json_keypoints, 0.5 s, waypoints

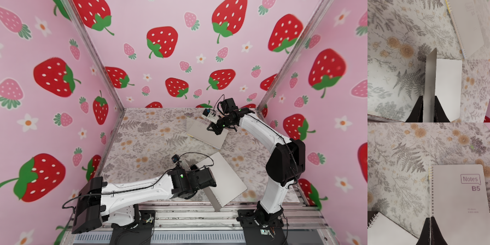R 424 -89 165, 26 53 -81, 86 -50 -5, 2. L 175 21 148, 58 -17 -79, 45 -74 49, 13. Camera -51 64 799, 64 0 -77, -1 -100 0
{"right": {"points": [392.9, -152.4, 261.9, 414.7, -83.7, 165.3, 433.7, -94.7, 164.3]}, "left": {"points": [105.3, 41.5, 243.5, 183.1, 8.7, 156.5, 167.9, 33.6, 140.0]}}

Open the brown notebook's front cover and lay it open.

{"right": {"points": [314.0, -89.3, 235.1, 381.5, -44.7, 145.9, 396.8, -53.6, 155.3]}, "left": {"points": [78.6, 119.7, 156.4, 156.3, 57.0, 82.0, 129.0, 103.5, 43.7]}}
